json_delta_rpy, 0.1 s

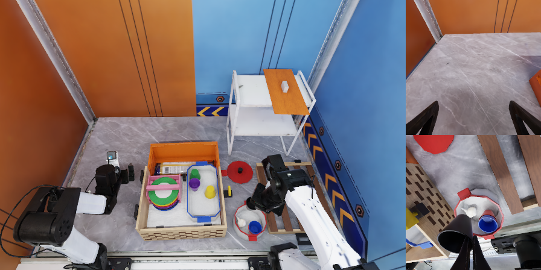R 171 -244 145, 13 19 -97, -48 -85 -23, 4. L 383 320 82, 90 16 -41, 13 -99 -9, 97. Camera -140 -52 891, 65 0 -76, -1 -100 -1

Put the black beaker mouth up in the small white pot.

{"right": {"position": {"x": 0.3, "y": -1.4, "z": -1.3}, "rotation": {"roll": 0.0, "pitch": 0.2, "yaw": -0.1}, "grip": 0.00}}
